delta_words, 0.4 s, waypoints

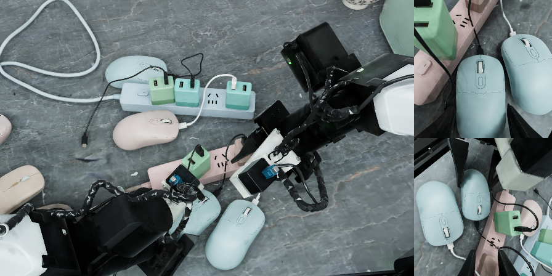R 53 629 318, -65 76 -7, -58 -43 69, 25. L -47 701 252, 49 74 46, 70 -2 -71, 65. Camera 724, 0 87 50, 100 0 0

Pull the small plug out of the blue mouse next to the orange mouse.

R right 0 open 1 L left 4 up 7 near 2 tipaway 2 cw 2 tipright 1 close 41
